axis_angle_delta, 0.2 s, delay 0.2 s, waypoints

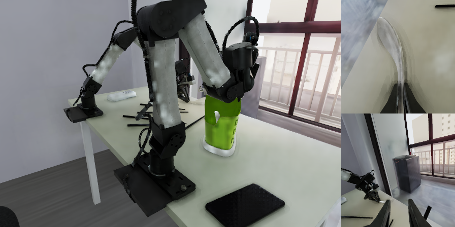R 373 -238 261, 73 67 16, 68 -71 -18, 27. L 470 130 14, 23 -66 -72, -95 -32 0, 9. Camera -265 -705 362, 56 75 -36, 80 -60 0

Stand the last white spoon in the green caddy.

right position: -4.9 0.8 4.4; rotation: -0.84 -0.20 0.50 7.0; gripper: 2.7
left position: 1.1 -0.6 5.1; rotation: -0.02 0.95 0.32 7.0; gripper: 0.5
